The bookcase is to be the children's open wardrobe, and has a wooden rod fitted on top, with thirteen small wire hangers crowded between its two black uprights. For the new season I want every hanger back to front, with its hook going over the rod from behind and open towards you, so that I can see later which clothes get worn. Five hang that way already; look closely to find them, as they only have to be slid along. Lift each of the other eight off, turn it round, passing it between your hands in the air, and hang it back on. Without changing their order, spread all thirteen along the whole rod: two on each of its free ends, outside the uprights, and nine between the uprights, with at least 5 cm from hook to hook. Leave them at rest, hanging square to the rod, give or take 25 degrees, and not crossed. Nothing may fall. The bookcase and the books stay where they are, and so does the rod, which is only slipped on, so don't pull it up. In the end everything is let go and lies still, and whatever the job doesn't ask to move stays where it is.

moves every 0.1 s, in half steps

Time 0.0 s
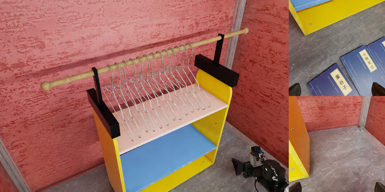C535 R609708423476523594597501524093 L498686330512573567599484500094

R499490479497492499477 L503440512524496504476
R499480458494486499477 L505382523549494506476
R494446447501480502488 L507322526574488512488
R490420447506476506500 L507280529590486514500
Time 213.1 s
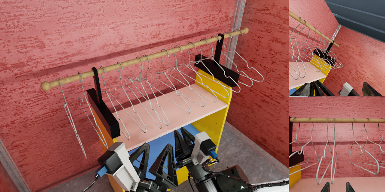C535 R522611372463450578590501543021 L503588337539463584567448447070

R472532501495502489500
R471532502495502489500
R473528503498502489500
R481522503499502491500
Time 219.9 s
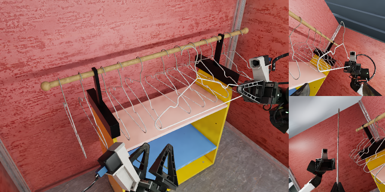C535 R565585386409465475461546580002 L503588337539463584567448447070

R511484491496498505499
R508484495497502507499
R507484500494502506499
R506486501494504506499
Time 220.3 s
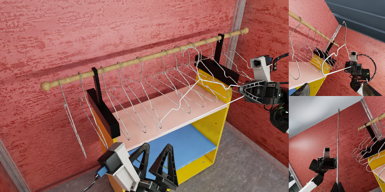C535 R565585385410466474460546579002 L503588337539463584567448447070

R506486501494504506499
R507486503497504507499
R506488501496504505499
R504490500
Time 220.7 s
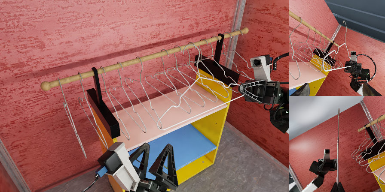C535 R565584385410464475460546579002 L503588337539463584567448447070

R504492500
R503494498
hold
hold
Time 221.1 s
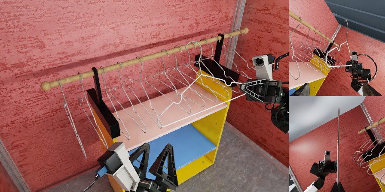C535 R566583385410463476460546579002 L503588337539463584567448447070

hold
hold
hold
hold
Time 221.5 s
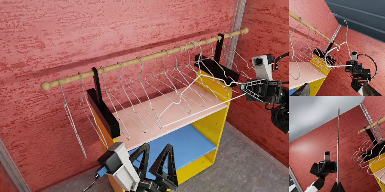C535 R566583385410463476460547579002 L503588337539463584567448447070

hold
L496490505500524504500
L493480512503548508500
L488478522501556509500
L491490530497558509500
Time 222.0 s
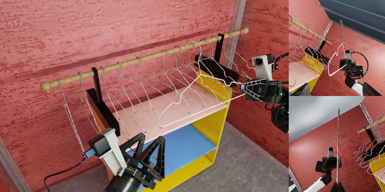C535 R566583385410463476460547579002 L498586343554463576556449435070

L507496543491546501500
L531474537497534499500
L545466537498520497500
L550470548495514496500
